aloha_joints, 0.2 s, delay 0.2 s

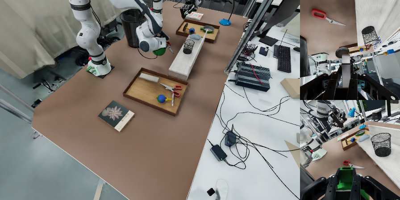R joints 23 6 0 -141 94 121 -117, 412 -149 207, -2 92 -40, 91 -15 -39, 33. L joints -3 -4 -15 -139 -83 120 -40, 444 185 287, 1 -90 -44, 98 -7 18, 24. Camera 839 -1129 866, -29 49 -82, 87 49 -1
[-0.060, -0.068, -0.263, -2.423, -1.456, 2.098, -0.701, 0.28, 0.398, 0.098, 0.000, -2.455, 1.642, 2.116, -2.045, 0.37]

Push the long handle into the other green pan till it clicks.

[-0.113, -0.008, -0.308, -2.396, -1.668, 2.079, -0.754, 0.01, 0.427, 0.186, 0.056, -2.408, 1.845, 2.020, -2.231, 0.00]
